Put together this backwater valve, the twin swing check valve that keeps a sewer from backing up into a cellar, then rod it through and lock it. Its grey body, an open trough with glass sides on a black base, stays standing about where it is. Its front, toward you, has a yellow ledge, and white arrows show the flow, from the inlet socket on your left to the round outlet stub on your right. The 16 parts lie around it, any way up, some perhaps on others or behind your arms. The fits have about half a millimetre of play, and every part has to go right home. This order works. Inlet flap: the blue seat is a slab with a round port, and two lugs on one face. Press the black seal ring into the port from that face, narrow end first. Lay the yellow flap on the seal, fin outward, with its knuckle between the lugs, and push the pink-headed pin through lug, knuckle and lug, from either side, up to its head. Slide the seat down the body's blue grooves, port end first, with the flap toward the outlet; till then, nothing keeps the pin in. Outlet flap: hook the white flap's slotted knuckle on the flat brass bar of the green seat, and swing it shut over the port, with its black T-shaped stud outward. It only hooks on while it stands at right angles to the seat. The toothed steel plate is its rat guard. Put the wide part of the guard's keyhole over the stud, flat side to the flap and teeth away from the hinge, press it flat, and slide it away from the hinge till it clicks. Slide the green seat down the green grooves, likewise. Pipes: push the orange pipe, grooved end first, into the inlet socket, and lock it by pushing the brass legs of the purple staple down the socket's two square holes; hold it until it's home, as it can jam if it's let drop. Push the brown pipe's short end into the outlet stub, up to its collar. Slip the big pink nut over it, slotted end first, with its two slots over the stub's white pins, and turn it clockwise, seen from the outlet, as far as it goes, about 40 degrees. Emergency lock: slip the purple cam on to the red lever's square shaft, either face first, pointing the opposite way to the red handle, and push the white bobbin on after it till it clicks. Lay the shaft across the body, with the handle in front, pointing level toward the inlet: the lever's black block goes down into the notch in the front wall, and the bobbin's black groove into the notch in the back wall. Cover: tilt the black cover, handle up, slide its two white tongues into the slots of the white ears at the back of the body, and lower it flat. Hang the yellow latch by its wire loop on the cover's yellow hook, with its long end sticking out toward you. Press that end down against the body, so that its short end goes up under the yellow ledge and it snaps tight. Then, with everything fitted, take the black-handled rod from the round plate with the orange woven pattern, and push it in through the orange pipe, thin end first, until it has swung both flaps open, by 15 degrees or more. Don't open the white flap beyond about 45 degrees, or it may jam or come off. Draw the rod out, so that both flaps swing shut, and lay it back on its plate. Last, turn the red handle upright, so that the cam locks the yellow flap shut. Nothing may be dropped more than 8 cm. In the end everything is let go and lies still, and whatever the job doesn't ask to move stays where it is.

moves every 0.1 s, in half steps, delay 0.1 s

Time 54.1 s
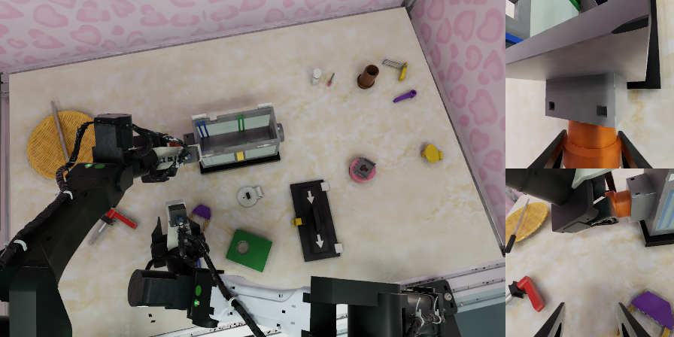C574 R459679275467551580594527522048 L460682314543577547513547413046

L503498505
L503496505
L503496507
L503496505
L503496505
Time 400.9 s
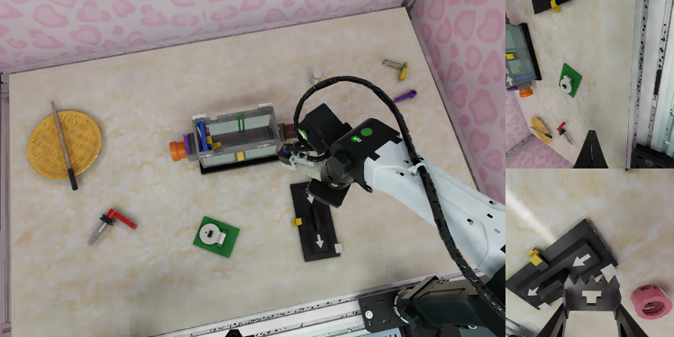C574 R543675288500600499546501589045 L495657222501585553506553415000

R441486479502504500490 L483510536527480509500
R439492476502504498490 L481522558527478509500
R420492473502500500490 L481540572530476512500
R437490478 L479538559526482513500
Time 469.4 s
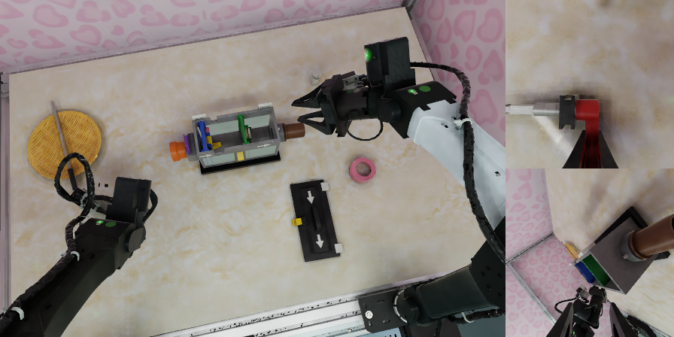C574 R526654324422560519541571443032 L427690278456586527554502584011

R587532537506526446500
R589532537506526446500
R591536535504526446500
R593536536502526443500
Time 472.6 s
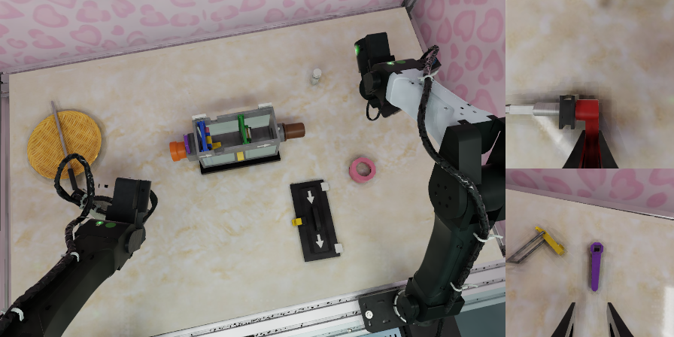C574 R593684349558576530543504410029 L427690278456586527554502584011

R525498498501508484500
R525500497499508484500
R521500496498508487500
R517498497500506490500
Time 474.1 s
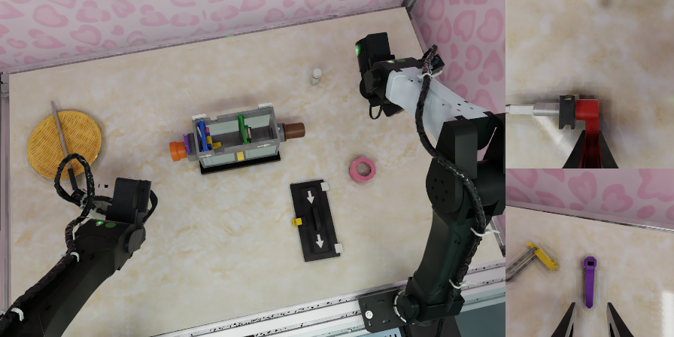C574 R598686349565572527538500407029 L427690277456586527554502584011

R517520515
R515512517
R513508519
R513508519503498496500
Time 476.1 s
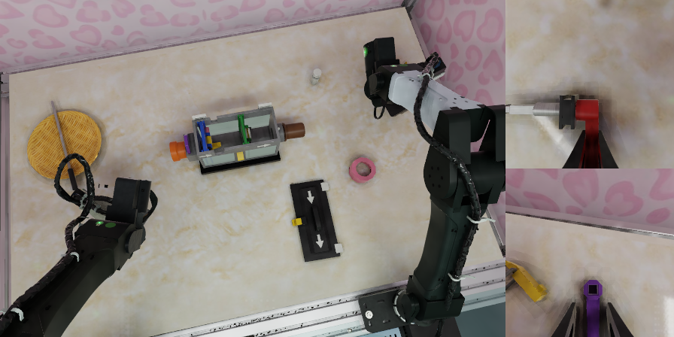C574 R605693353567569526537500407029 L427690277456586527554502584011

R498504498
R498504498
R498504498
R498504498
R498504498
R498504498500500502472
R498504498500500502472
R498504498500500502490
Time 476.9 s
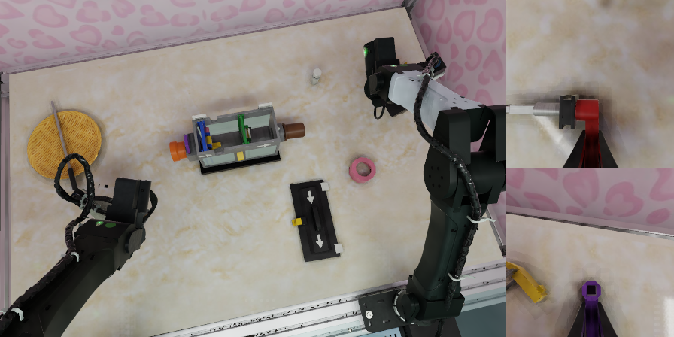C574 R605693353567569526537500407010 L427690277456586527554502584011

R498504498500500502492
R498504498500500502492
R498504498500500502492
R498504498
R498504498
R498504498
R498504498
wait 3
R498502498
hold
R498504498
R498504498
R498504498
R498504498
R498504498 L500480500
R498504498 L500462500
R498502498 L514448503506510503491
R498502498 L526442511511520506491
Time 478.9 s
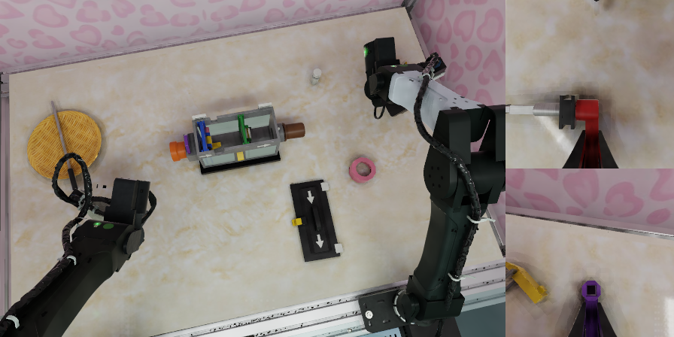C574 R605693353567569526537500407010 L426689276456586526554503584011

R498502498 L543456512514532513491
R498504498 L553474510515540517491
R498502498 L552492506516544521491
R498502498 L549494509520544524491
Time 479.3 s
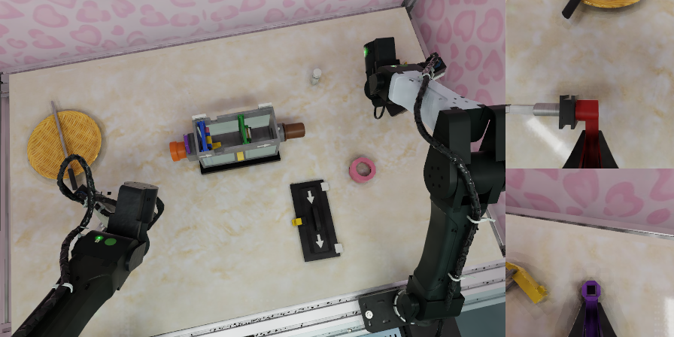C574 R605693353567569526537500407010 L434681278459582540567498574011

R498502498 L549486519526544523491
R498502498 L552480528530544522491
R498504498 L551476532532542522491
R498502498 L553476532535542521491
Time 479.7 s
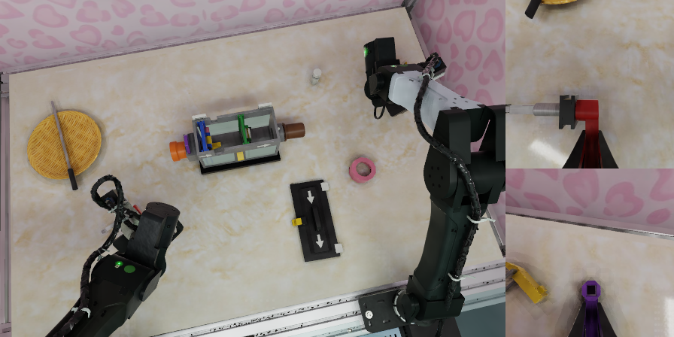C574 R605693353567569526537500407010 L443682277464575555583500555011

R498504498 L555474533535544521491
R498502498 L557472531535544519491
R498502498 L559468533537544519491
R498504498 L563464534537544517491
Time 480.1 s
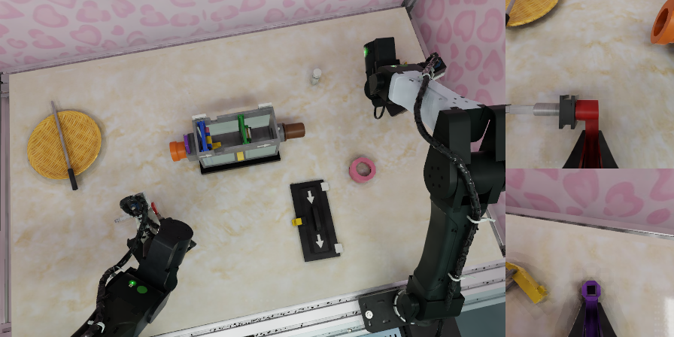C574 R605693353567569526537500407010 L451682277473566570594503534011

R498484498 L563464532537544517491
R498466498 L566466531538544515491
R486442489497490506492 L566470529536544515491
R475416481495482507492 L568470527536546515491
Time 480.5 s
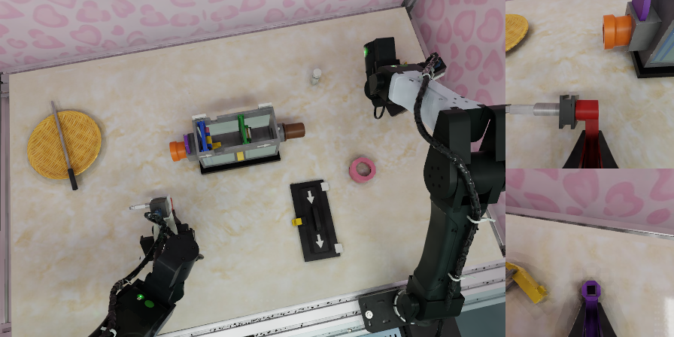C574 R605693353567569526537500407010 L458681279484557581599508514011

R477418483497484506492 L556468525531534508491
R466402484501474506492 L561464524531536506491
R457400478501464506492 L567464523531540506491
R463416483501468504492 L558470517526534503491
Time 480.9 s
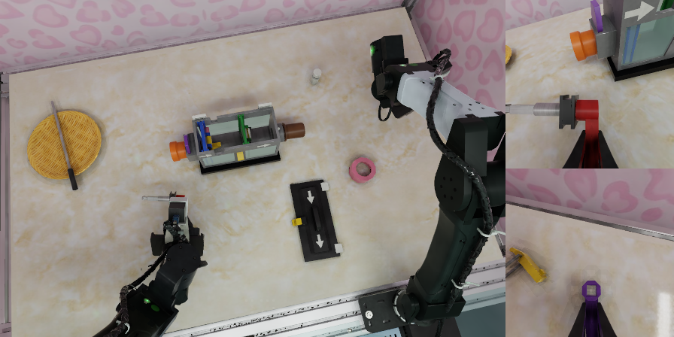C574 R602687348560576527544498410010 L466680281496547588599517496011

R453408491505464507492 L562470516528538503491
R445408492504458509492 L568464515530542504491
R438406474500452510492 L577466514531548506491
R432396473502448511492 L579462513533552508491
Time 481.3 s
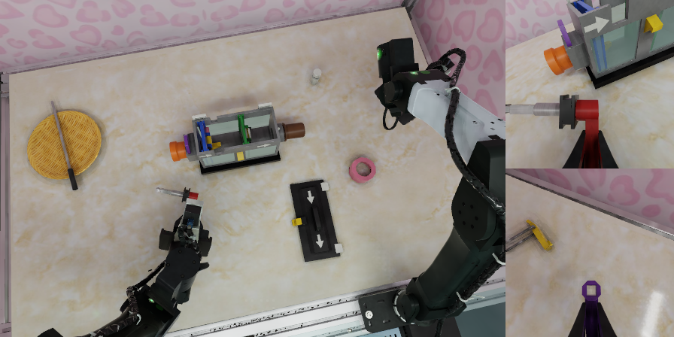C574 R596680342549581533558498419010 L472680282509541591595523480011

R432394473502446513492 L583458513537554507491
R433402467500446512492 L583456511537556507491
R434408461498446512492 L586454510537556507491
R431412457496444511492 L588448510540556505491
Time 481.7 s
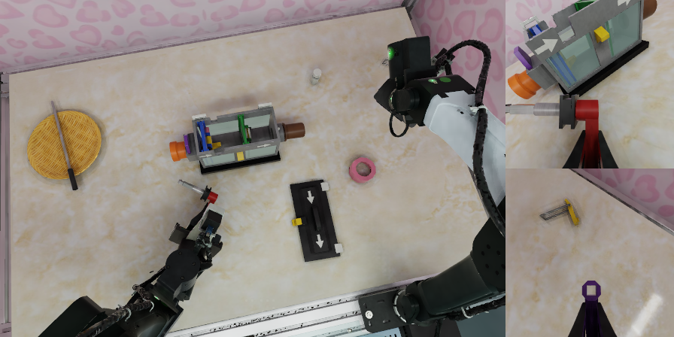C574 R587669337532585542576504435010 L481681282528536589585533460011

R429416454495444513492 L587444514542556506491
R430420450495444513492 L587444516542556504491
R429426446495444513492 L585444514542556506491
R427430446495444513492 L586448510540558505491
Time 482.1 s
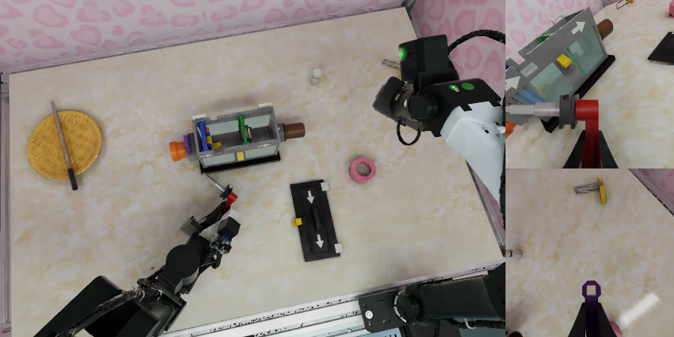C574 R578660330513589544589509455010 L491680283547530583571544445011

R427438446497442514492 L584452508540558505491
R430442448497442514492 L583456503537558507491
R432446451499442516492 L581460501537558507491
R432450451499442516492 L580462499535558509491
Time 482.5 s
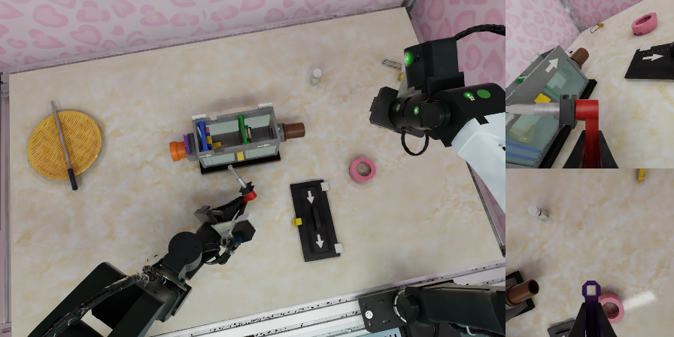C574 R569656322495592540596515477010 L501677285565523572553555435011

R430452450501442518492 L578474496532558512491
R428452448503442519492 L575482492530556514491
R428454448505442519492 L575488490530556514491
R429458446505442519492 L571492489528556515491
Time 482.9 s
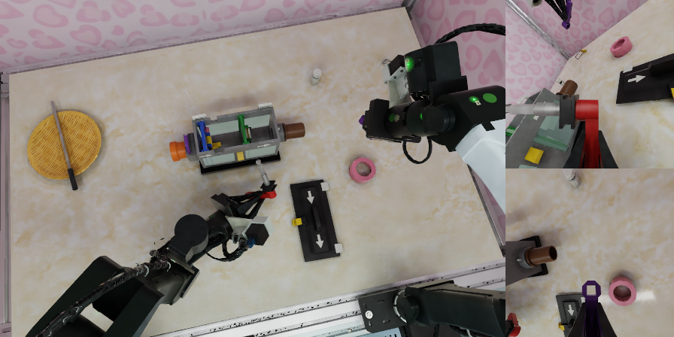C574 R560654315477592531597524499010 L511674286580519557532567433011

R429464442503442519492 L571494489528558515491
R430468440501442518492 L572494487526558515491
R430468438500442520492 L570498485526558515491
R432468441500444520492 L566504482524556515491
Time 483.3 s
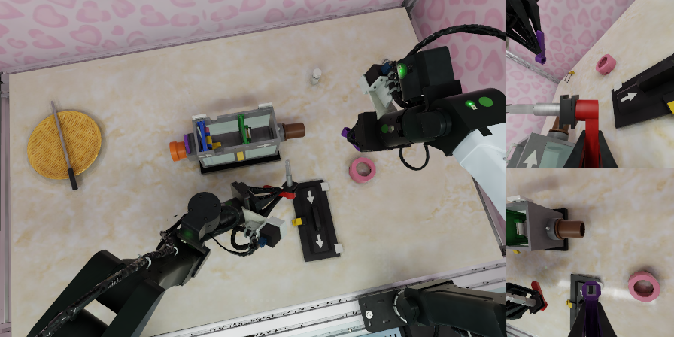C574 R551653307462590521592534522010 L521672286590520539510577437011

R450470454503458517492 L548508481516542511491
R453472459503460515492 L531510477509530506491
R456474463501462514492 L516510479504520501491
R456476463502464513492 L513504484502514498491
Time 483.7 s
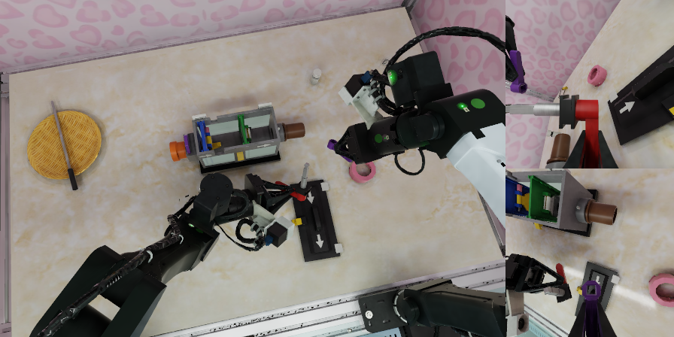C574 R545652301452587511583541537010 L525672286593525526495581442011

R461476468502470513492 L514498488505512497491
R466474475504472511492 L516496491505510495491
R470474478504476511492 L513494494503508494491
R471476480504476509492 L511492498505506495491
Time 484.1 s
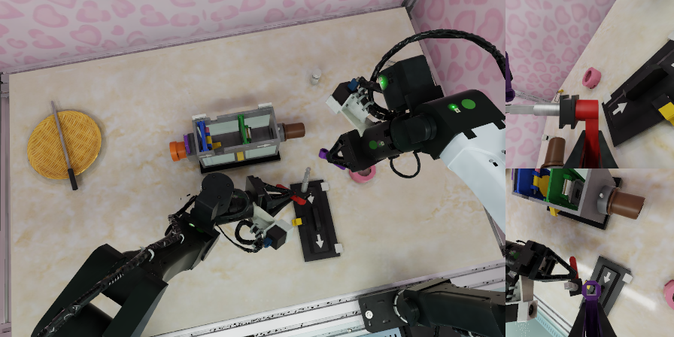C574 R541652297448585503577545546010 L526674285594526523492581441011

R471474482504478509492 L508486499505504495491
R473474483504478509492 L506486501505502495491
R473472483504478511492 L504492501
R476472487504482509492
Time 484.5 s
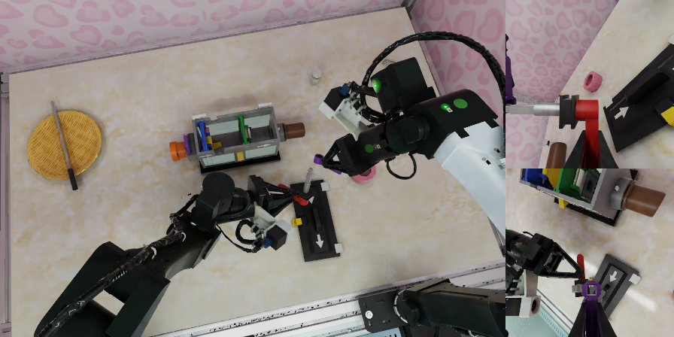C574 R538652295446584498572548550010 L527673285595523521493582443011

R479470492507486507492
R483468495507490507492
R484468497507490505492
R486470497507490505492
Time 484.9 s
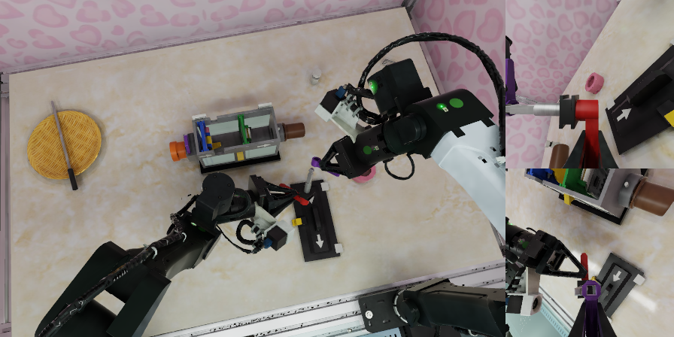C574 R537653294445583496570549552010 L527672284595522521493583444011

R486470499507492505492
R488476498505494505492
R493486497504496503492
R496492497
